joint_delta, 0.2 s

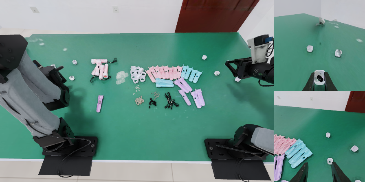R joints -27 66 29 0 -39 -22, 322 -350 136, 83 29 -47, 30 -95 -5, 42. L joints 18 108 13 78 -31 -9, 305 504 56, 61 75 -25, 78 -63 1, 18. Camera -68 43 522, 53 3 -85, 2 -100 -2

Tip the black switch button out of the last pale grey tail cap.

R492491514494508490501 L490299461353585542497
